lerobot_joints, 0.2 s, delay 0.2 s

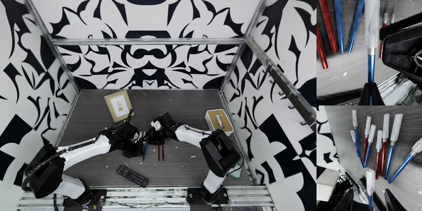R joints 35 99 56 -15 -40 47, 263 6 87, -2 77 -64, -3 -64 -77, 46. L joints -44 86 51 -30 24 -50, 190 25 80, -2 -55 -83, 2 -83 55, 7. Camera -121 -45 885, 63 -2 -78, -2 -100 1
{"right_j1.pos": 34.7, "right_j2.pos": 98.6, "right_j3.pos": 56.3, "right_j4.pos": -14.6, "right_j5.pos": -39.9, "right_j6.pos": 47.4, "right_grip.pos": 48, "left_j1.pos": -44.4, "left_j2.pos": 85.8, "left_j3.pos": 51.4, "left_j4.pos": -30.5, "left_j5.pos": 24.3, "left_j6.pos": -49.7, "left_grip.pos": 7}

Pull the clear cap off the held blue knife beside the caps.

{"right_j1.pos": 36.7, "right_j2.pos": 102.2, "right_j3.pos": 56.5, "right_j4.pos": -9.6, "right_j5.pos": -37.6, "right_j6.pos": 48.9, "right_grip.pos": 48, "left_j1.pos": -45.0, "left_j2.pos": 85.1, "left_j3.pos": 50.6, "left_j4.pos": -28.8, "left_j5.pos": 23.9, "left_j6.pos": -50.1, "left_grip.pos": 0}
